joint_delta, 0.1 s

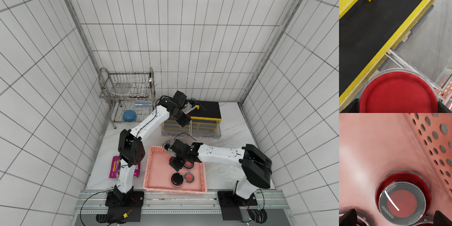R joints 60 97 62 -32 1 4, 191 25 65, 20 32 -93, 83 -56 -1, 78. L joints -37 117 117 -59 11 16, 387 -29 213, 29 -46 -84, -83 -56 2, 81. Camera -124 68 886, 64 0 -77, 0 -100 0

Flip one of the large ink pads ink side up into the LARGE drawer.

R496507504488498484499 L499536536421463582490
